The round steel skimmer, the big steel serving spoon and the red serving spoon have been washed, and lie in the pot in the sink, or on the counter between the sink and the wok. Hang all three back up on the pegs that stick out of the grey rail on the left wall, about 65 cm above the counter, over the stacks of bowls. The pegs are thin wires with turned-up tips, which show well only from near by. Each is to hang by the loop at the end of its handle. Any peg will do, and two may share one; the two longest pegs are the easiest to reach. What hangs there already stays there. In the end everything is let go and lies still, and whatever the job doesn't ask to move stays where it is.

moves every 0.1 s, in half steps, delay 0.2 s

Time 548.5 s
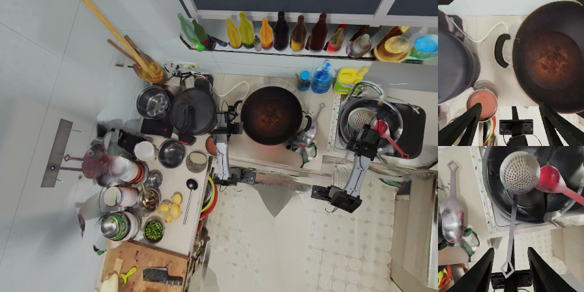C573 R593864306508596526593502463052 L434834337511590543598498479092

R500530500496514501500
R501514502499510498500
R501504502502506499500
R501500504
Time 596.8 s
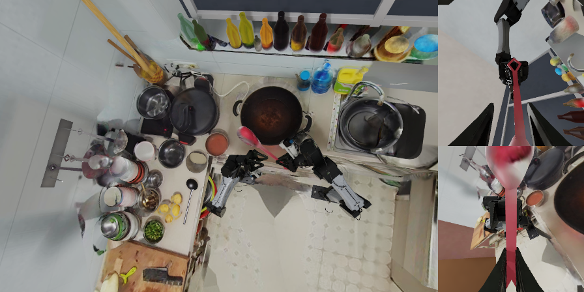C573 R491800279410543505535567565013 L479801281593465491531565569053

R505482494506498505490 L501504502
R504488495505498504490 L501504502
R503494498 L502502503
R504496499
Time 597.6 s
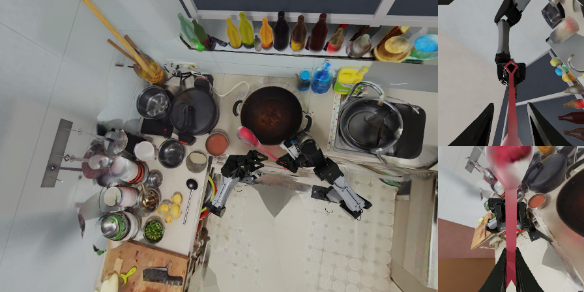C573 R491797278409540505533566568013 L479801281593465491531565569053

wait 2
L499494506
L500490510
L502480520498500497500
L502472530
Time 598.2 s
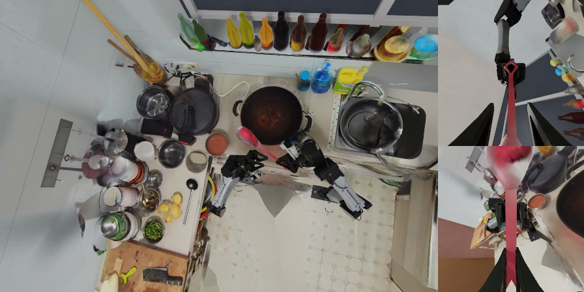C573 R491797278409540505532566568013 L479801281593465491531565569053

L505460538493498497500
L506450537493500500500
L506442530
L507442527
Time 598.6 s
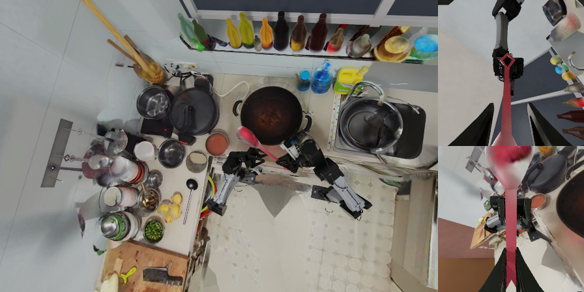C573 R491797278409540505532566568013 L480799286593464492532566568053

L505454518
L502460510
L498470501
L496476498
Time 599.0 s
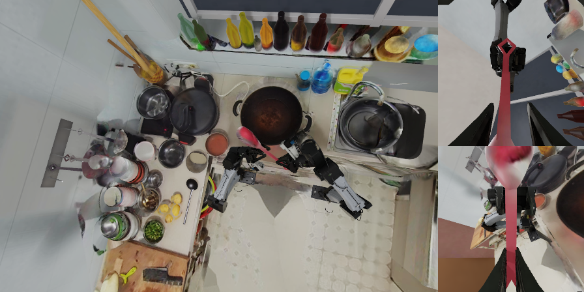C573 R491797278409540505532566568013 L482793292593464493532567567053

L497480495
L497480495
L497480495
L495480496
L496488498
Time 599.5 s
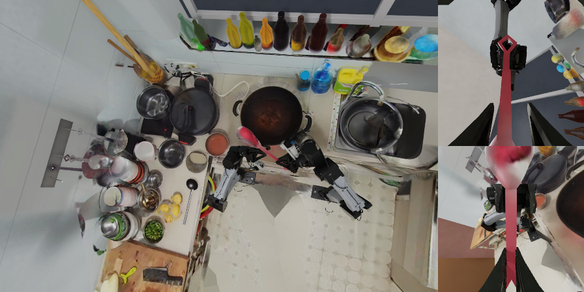C573 R491797278409540505532566568013 L482791292593464492532567567053

L497496500
L499498498
L499496496
hold
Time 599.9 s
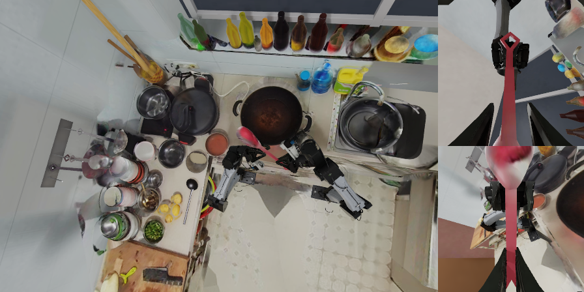C573 R491797278409540505532566568013 L482790292593464492532567567053

hold
hold
hold
L500500500500500500460
L500500500500500500460
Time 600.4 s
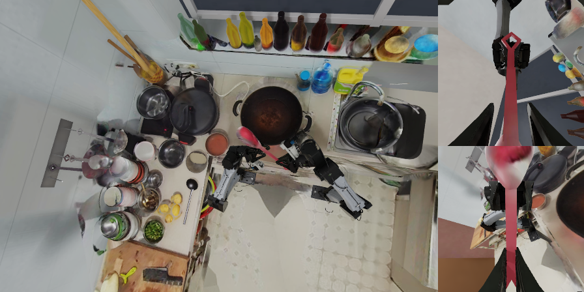C573 R491797278409540505532566568013 L482789292593464492532566568053

L500500500500500500468
L500502500500500500482
L500502500500500500483
L500502500500500500483
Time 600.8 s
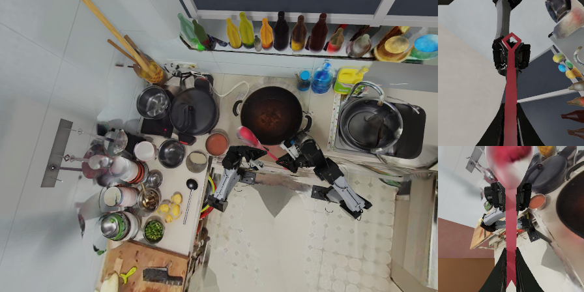C573 R491797278408540505532565568013 L482789292593464492532566568018

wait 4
R502500499499500498540
R500502500499500498540
R500500500500502500530
hold
hold
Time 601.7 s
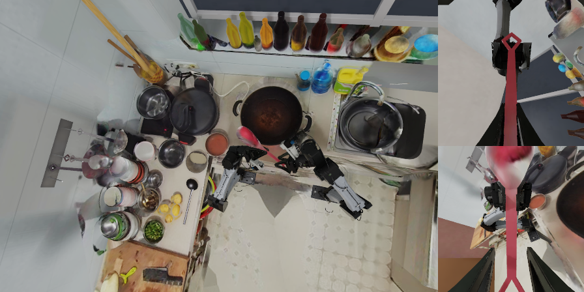C573 R491797278408540505532566568052 L482789291593464492532566568018

R501504504
R499504506
R499504506
R510498508 L496506498
R520492511 L491512494
R544480518499504498500 L474514498495492493490
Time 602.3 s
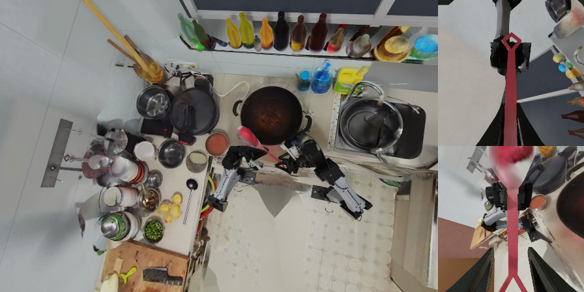C573 R492796278408539505532565569055 L482789291593463491532566568018

R560460524504504502500 L461512503489486488490
R573452542509512506500 L437486522482472474490
R578456553510518508500 L419460542474460460490
R584470568509528506500 L393432560468452440490
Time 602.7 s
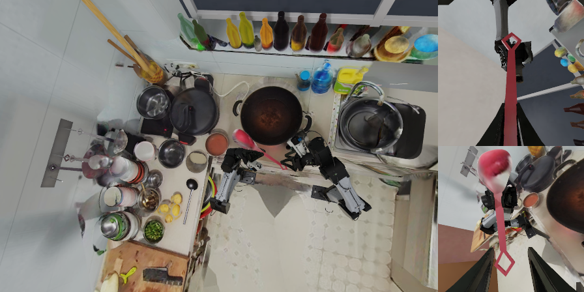C573 R500795282410543510539567563055 L477790290591460496530561573018

R587478579508534504500 L371414566467450425490
R582486572507534503500 L346408566471452413490
R578490563504534502500 L329406559476456407490
R559490542504524502500 L312410546487460404490
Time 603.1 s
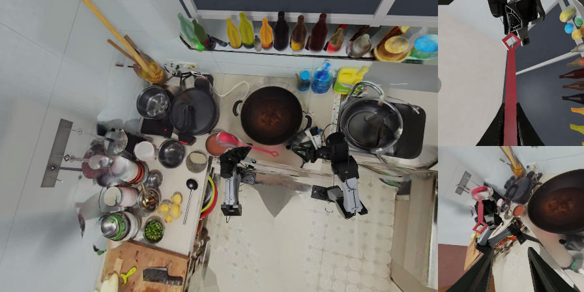C573 R516792295414541531551566555055 L460781299575439527522562576018

R541490527504516502500 L303410535494464404490
R519490513503506500500 L295416524502468408490
R506490505 L293424511508470414490
R501490502 L289438499513472420490
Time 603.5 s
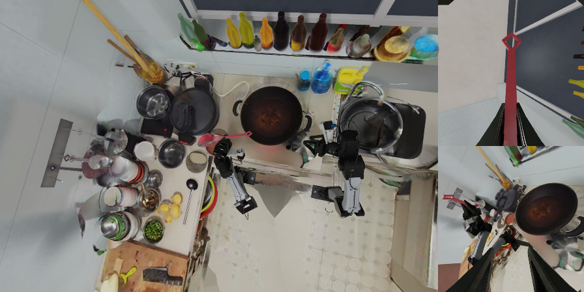C573 R526792302420541544559566546055 L431770309531419550526558578018

R501492502 L291448490516474425490
R501492502 L294456478521474432490
R501492502 L301462466522474438490
R500494500 L304468454524476444490
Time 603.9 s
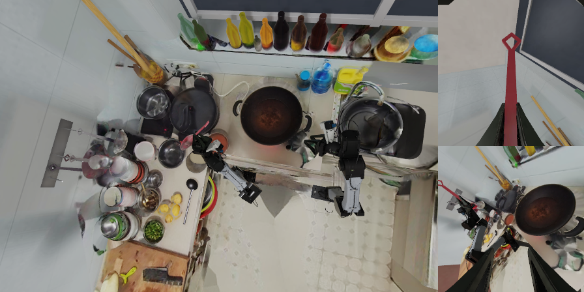C573 R526791302420541545560566546055 L396762312485415551530545584018

L310474448523476450490
L312484444524478454490
L323482436525478458490
L325488432524480461490
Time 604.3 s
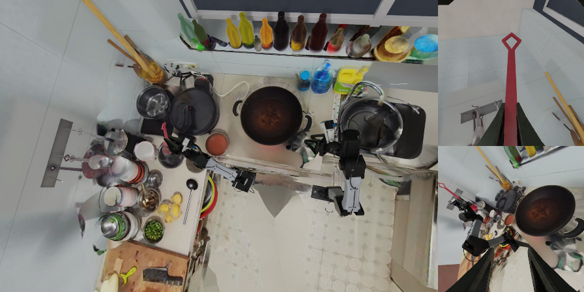C573 R527790303420540545559565547055 L359762308449424540527530591018

L326494429524480464490
L327500431522482465490
L327506431520484466490
L338508435519488472490
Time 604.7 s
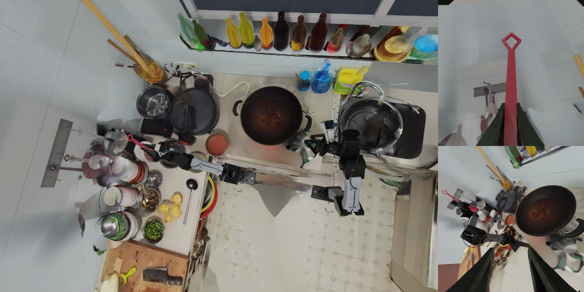C573 R526790303420540544559565547055 L326764298426438525520516597018

L347510438520488476490
L376504448516492484490
L397498455512492489490
L432488462508494497490
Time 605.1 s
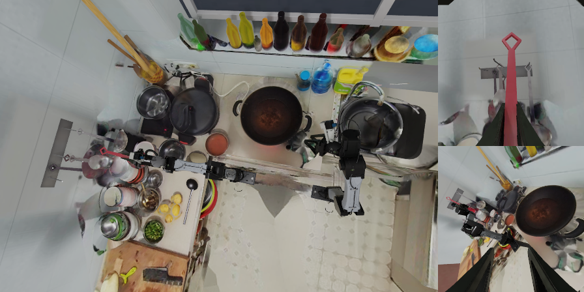C573 R526790303420540544559565547055 L296770288413453514513505599018

L453480467507494503490
L471480476503496505490
L480484482
L489488491
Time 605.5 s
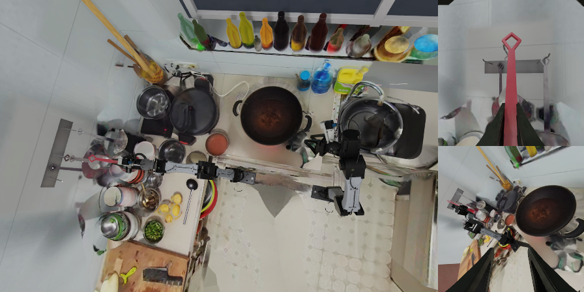C573 R526790303420540544559565547055 L283772282411456508509501600018

L494490495
L496490498
L499490498
L499490498
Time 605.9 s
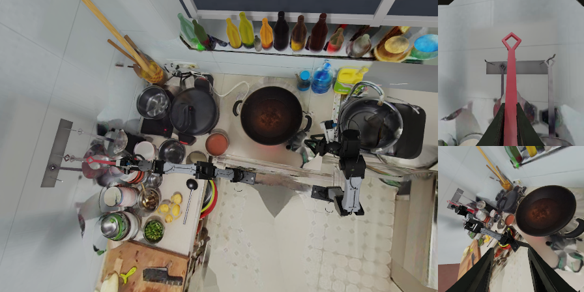C573 R526790303420540544559565547055 L282771280411455507508500600018

L497490500
L499492498
hold
hold
hold
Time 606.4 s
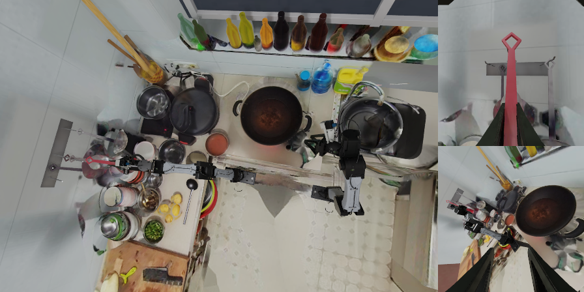C573 R526790303420540544559565547055 L281770280411454507508500600018

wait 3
L497500500
L493498497
L485498496501498502490
L478498493
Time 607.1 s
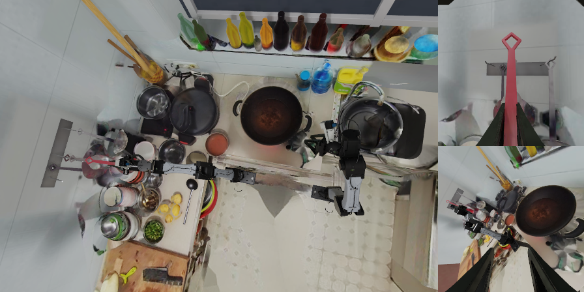C573 R526790303420540544559565547055 L281770280411455507508500600018

L471502493
L467502494500498503490
L466504497
L467504501
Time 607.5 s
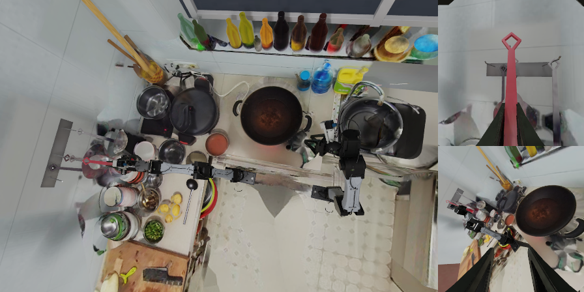C573 R526790303420540544559565547055 L277769279412454506507500600018

L469508507
L471508511
L475512513500502500490
L476516514
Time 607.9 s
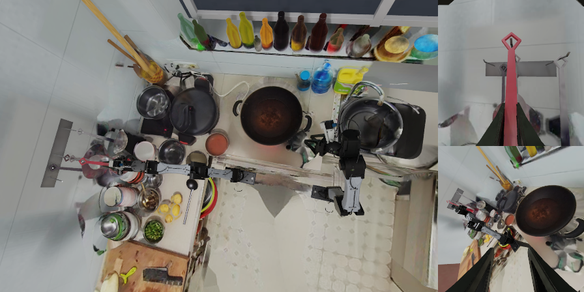C573 R526790303420540544559565547055 L271770279412453506507500600018

L482514513
L486512512
L494506512
L497502510
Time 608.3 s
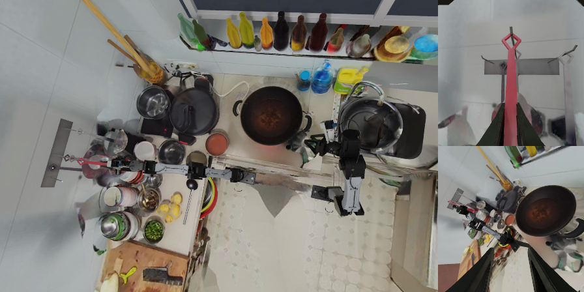C573 R526790303420540544559565547055 L267772279412453506507500600018

L500502510
L500504510
L500504510
L500504510
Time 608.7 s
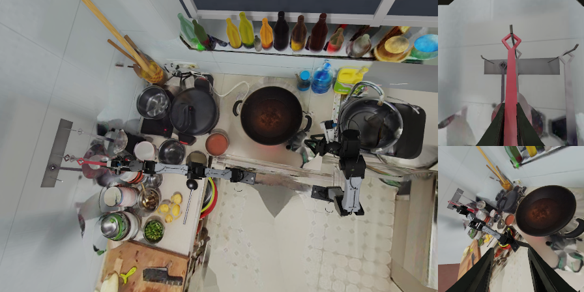C573 R526790303420540544559565547055 L267772279412453506507500600018

L499504508
L499504508
L499504508
L499504506
L498504504
L497504500
L497504500
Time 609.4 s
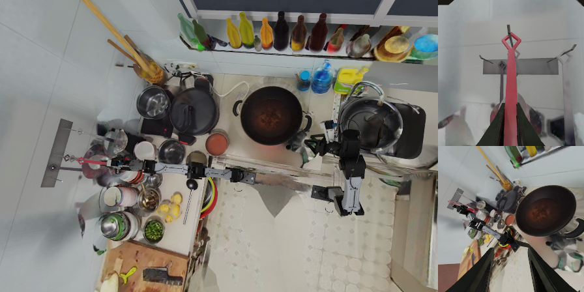C573 R526790303420540544559565547055 L267772280412453506508500600018

hold
L498504501
L498504501
L497504500
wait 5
L500502500500500500540
L500500500500500500540
L500500500500500500531
hold
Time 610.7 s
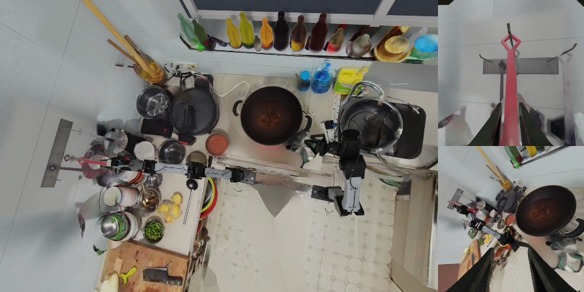C573 R526790303420540544559565547055 L267773280412453506507500600042

hold
hold
hold
hold
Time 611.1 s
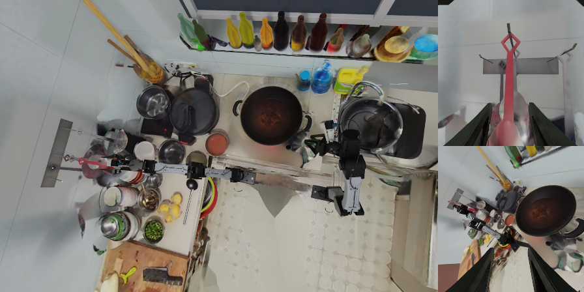C573 R526790303420540544559565547055 L267773280412453506507500600059

L507502500
L514502500
L539506497
L574486494
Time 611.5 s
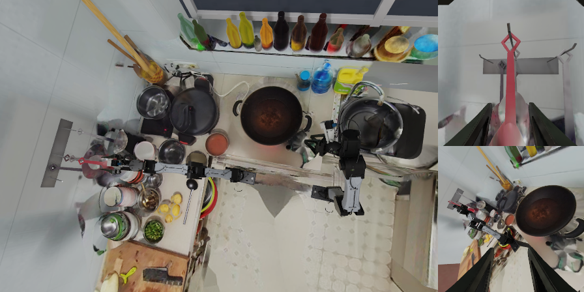C573 R526790303420540544559565547055 L266774280412453506507500600059

L621454491500500507500
L650434491500500514500
L655434492500500514500
L642452491500500510500
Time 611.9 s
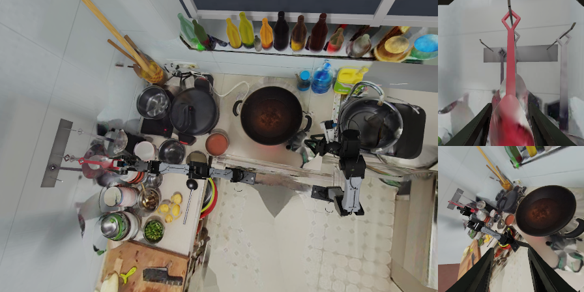C573 R526790303420540544559565547055 L273783280409458507507500600059

L604472495
L575480496
L545484498
L530484498
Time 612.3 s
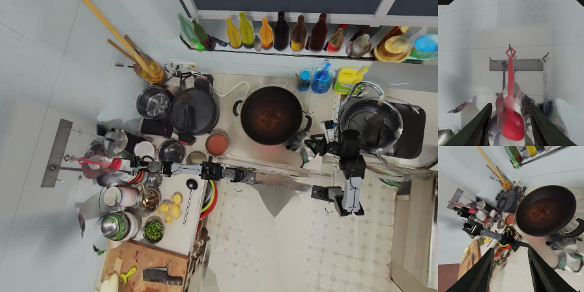C573 R526790303420540544559565547055 L292777279411455507508500600059

L526480499
L526478499
L526476499499500506500
L524476500500500507500
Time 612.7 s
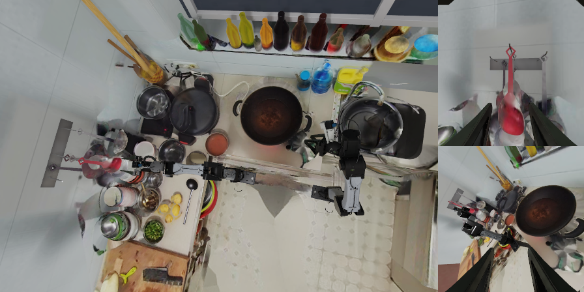C573 R526790303420540544559565547055 L294778278411456507508500600059

L517482500
L506496501
L498506501
L496508501
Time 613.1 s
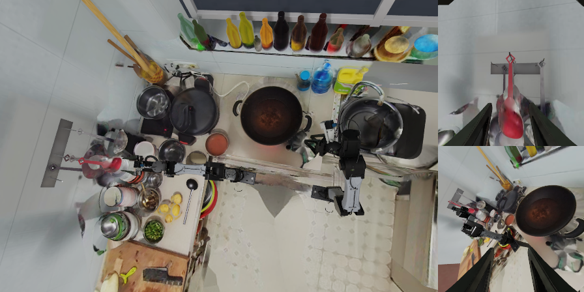C573 R526790303420540544559565547055 L297774278412452507508500600059

L496504501
hold
hold
hold
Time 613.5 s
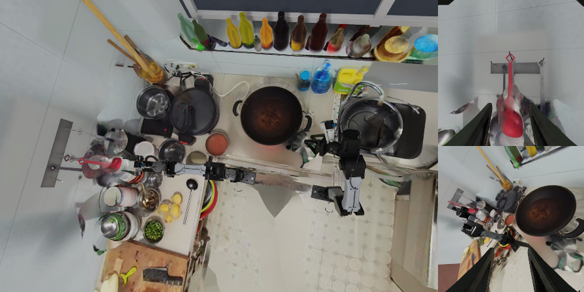C573 R526790303420540544559565547055 L297775278412453507508500600059

hold
hold
hold
hold
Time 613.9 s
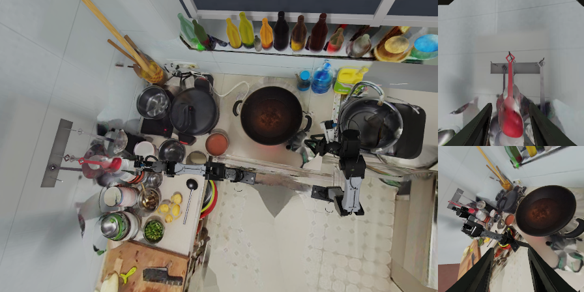C573 R526790303420540544559565547055 L297775278412453507508500600059

hold
hold
hold
hold
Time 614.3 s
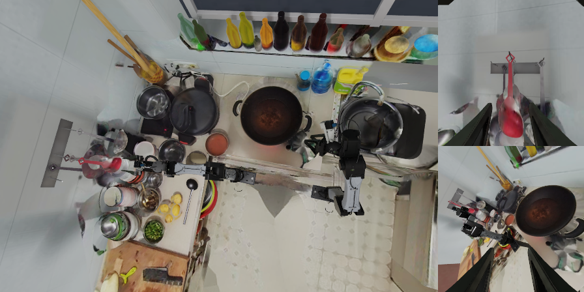C573 R526790303420540544559565547055 L297775278412453507508500600059

hold
hold
hold
hold
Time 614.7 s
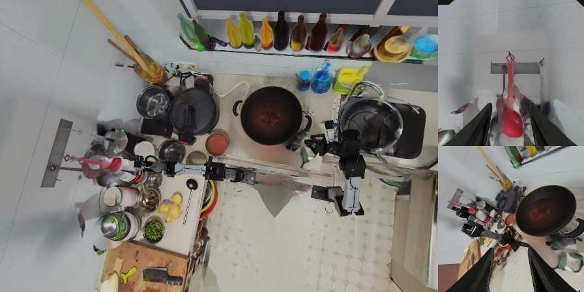C573 R526790303420540544559565547055 L297775278412453507508500600059

done
